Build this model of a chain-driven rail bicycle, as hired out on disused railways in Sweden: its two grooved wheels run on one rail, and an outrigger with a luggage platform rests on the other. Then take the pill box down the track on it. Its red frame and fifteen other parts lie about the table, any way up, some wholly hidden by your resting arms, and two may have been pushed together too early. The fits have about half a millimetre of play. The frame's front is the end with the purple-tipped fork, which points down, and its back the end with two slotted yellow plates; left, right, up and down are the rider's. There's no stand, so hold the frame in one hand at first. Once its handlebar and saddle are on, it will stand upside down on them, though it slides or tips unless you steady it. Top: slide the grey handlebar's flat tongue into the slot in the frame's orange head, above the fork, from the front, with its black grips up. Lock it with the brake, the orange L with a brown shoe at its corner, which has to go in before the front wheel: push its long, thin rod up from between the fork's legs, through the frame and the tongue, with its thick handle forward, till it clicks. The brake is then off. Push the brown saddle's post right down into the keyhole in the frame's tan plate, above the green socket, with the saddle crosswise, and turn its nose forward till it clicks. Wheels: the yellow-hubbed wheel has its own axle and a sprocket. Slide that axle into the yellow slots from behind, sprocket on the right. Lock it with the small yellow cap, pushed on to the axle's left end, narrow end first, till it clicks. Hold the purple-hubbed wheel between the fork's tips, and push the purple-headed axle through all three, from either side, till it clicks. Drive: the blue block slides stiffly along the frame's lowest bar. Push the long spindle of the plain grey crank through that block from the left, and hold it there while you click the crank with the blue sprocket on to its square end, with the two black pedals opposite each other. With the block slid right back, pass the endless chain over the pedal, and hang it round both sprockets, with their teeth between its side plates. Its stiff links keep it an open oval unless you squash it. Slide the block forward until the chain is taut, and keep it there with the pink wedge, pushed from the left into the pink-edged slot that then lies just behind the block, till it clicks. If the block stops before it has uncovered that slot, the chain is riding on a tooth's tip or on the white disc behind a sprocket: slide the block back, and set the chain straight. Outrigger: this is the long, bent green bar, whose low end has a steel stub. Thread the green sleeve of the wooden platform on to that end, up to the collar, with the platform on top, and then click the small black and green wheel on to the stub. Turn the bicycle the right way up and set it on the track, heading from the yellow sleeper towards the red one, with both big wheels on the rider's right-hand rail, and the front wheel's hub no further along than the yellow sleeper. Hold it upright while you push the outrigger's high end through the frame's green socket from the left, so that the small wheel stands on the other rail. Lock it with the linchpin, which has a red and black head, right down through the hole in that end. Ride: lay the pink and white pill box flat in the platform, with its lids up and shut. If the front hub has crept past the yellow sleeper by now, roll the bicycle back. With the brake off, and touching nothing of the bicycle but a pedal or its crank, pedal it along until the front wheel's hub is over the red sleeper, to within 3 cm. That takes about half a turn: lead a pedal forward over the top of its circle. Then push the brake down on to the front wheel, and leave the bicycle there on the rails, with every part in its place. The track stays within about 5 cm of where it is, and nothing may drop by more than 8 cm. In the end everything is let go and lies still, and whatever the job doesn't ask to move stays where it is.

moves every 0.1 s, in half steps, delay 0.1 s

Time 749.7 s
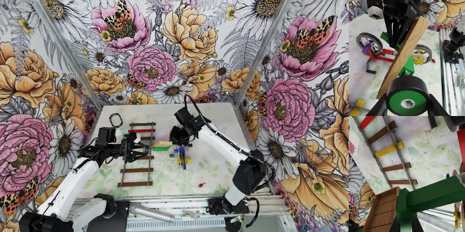C550 R501672345445584507578554468013 L473662328590540518525489404048

L497494503
L496496501
L496496501
L496496501
